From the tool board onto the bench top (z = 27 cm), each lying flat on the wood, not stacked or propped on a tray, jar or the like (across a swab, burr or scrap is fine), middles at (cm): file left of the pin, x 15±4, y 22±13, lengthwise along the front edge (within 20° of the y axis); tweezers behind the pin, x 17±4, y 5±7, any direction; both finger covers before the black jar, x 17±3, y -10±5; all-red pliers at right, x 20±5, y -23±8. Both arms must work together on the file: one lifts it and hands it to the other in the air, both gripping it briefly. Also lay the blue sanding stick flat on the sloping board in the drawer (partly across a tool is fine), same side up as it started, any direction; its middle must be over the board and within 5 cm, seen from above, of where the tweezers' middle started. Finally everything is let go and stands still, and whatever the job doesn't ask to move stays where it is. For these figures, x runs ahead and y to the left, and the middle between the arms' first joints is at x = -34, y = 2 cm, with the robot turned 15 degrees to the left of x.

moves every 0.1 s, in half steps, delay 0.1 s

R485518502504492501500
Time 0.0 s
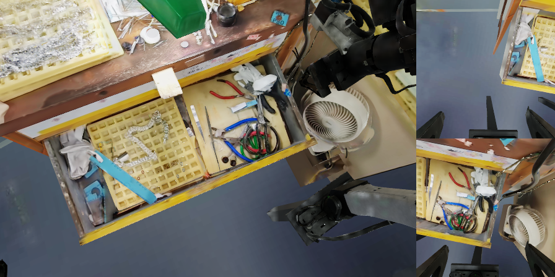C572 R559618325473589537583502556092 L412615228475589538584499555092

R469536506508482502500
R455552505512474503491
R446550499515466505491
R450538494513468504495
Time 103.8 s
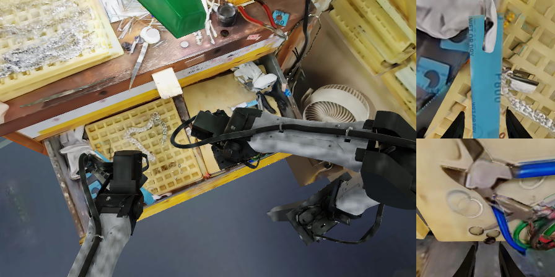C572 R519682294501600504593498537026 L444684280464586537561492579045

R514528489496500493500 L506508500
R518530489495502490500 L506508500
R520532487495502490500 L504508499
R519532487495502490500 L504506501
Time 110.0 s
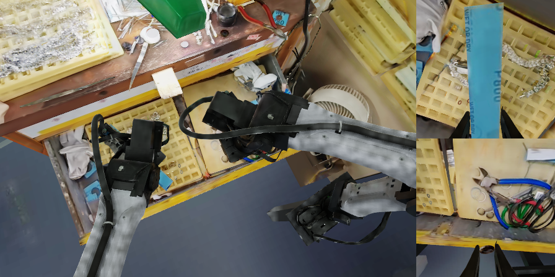C572 R520657297487598515590505544016 L459666290472589537568491573033

R516422559518484509490 L541514516496524513490
R512438545516486509490 L529508515497518512490
R512440543517486507490 L527508521499520512490
R514440550515486506490 L531510528499522512490
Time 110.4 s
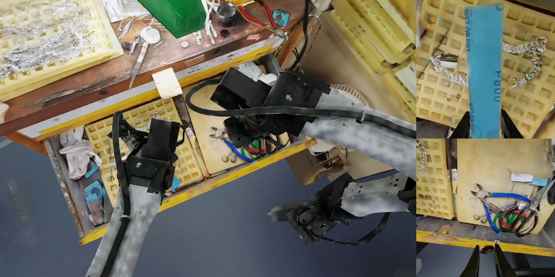C572 R521648304483596520587505549016 L466669292473589537575495566033

R517428563517486507490 L544518534496528513490
R514446546513488506490 L532514524497522512490
R512452545512486503490 L531512524497522512490
R512452551512484503490 L535508531497524512490
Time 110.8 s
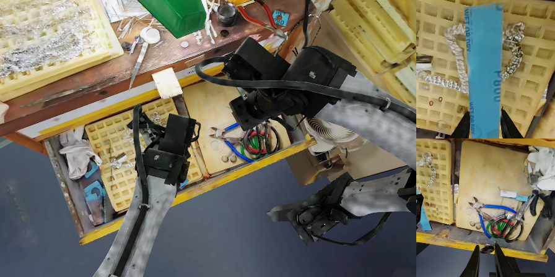C572 R523638312478594526585505552016 L474672296475589538582499557033

R510440565513484506490 L546512536494528513490
R508464544508486502490 L533512522495524511490
R504470543506484502490 L534510518493524510490
R504466551506482502490 L537504521493524510490
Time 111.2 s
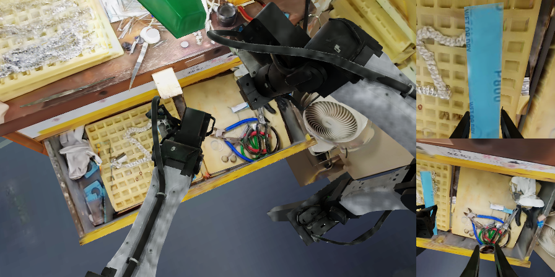C572 R524629321475591532583503556016 L481674301476589538589504546033

R504454566509482505490 L552504530493528510490
R502468544505482504490 L538506520493524508490
R497470545505480504490 L536500519493524508490
R495468553505480504490 L537492521491524508490
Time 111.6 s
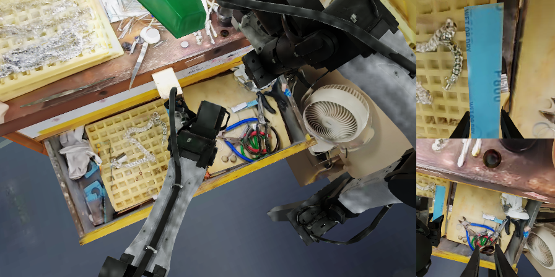C572 R525622330471589535580502560016 L488674304477590537593509536033

R495464565508480507490 L546488528494526507490
R493470565507478506490 L549488533496528507490
R491476560505476504490 L542488533496526507490
R489486551503478503490 L531490530498522506490
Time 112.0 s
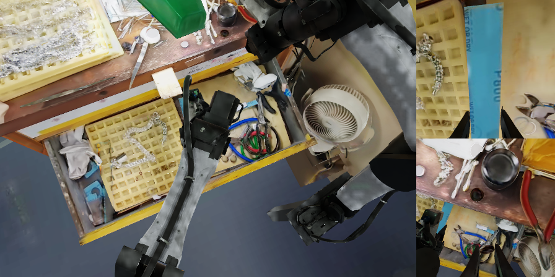C572 R524615342467586539576500565016 L496671309479590537596512524033

R483502543503480503490 L517502528503518505490
R483510535501482502490 L508510521505514506490
R483512530501484502490 L503516518506512508490
R486510525501486504490 L500518513502510507490
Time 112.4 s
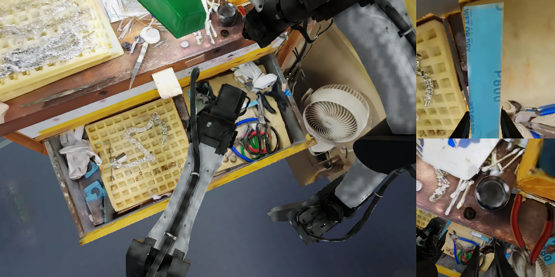C572 R522615347464586538571499570016 L499670314482588543598511519033

R487512521499490504490 L494526500497506510490
R487510517499492504490 L491528502498504508490
R487514517499494504490 L489532501498504508490
R487516517499494504490 L488538499495504509490
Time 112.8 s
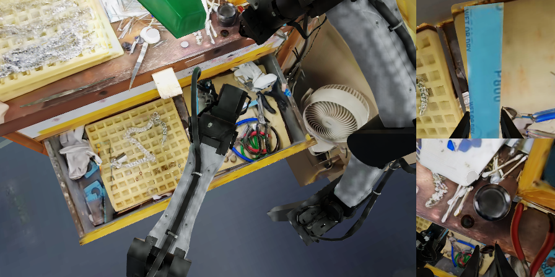C572 R521617349464586537570499572016 L499673315482588544598512517033

R487518515499494504490 L486534498496502507490
R488522511497494503490 L487528500496502507490
R491522508495496503490 L487526496496502507490
R494526505494496500490 L487522496496502507490
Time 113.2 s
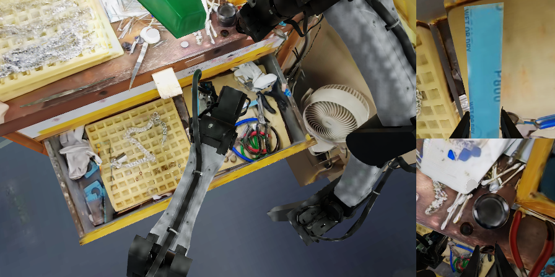C572 R520616351462584539569498572016 L499675315482588544598512516033

R495524503494496500490 L487518496496502507490
R497524503494496500490 L487516496496502507490
R497524503494496500490 L487514496496502507490
R495522503494496500490 L487514496496500505490
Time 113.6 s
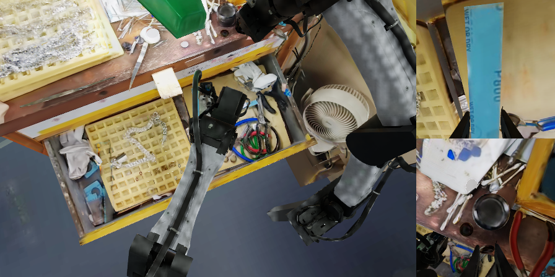C572 R520617351462584538569499572016 L499676315481588544598513516033

R498516501496496501490 L490512499
R499512504 L492506500
R501508502 L496502501
R502506501
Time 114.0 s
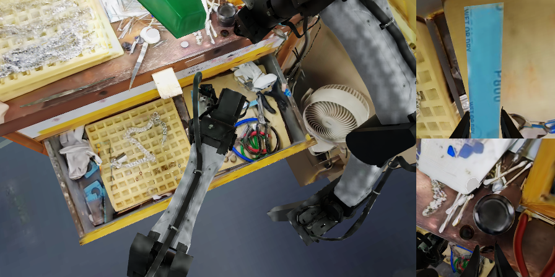C572 R519619351460584536568501573016 L498677315480588542598515515033

R502506501
R502504501
R502504501
R502504501
